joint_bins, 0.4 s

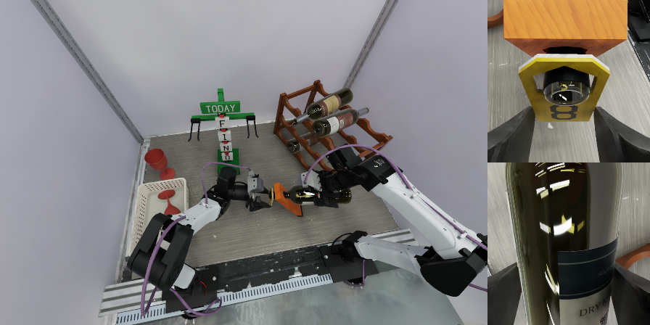R joints 20 67 65 -71 -19 -59, 198 -205 176, 16 41 -90, 98 -16 10, 74. L joints -35 94 44 26 63 22, 227 -28 138, -17 -97 -18, -99 17 0, 51. Camera -27 107 824, 53 -8 -84, -17 -99 -1

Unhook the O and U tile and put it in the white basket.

128 128 128 128 128 128 199 130 127 127 126 130 130 221
